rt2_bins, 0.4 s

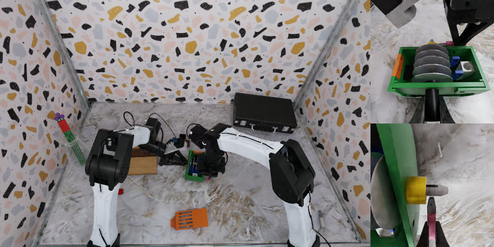R 287 -37 61, -4 0 -100, -15 -99 0, 8. L 355 65 53, -16 -85 -50, -99 17 1, 18. Camera -136 88 848, 66 -4 -75, -2 -100 3

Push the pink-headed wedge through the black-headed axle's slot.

0 132 127 128 128 128 128 255 128 128 128 128 128 128 222
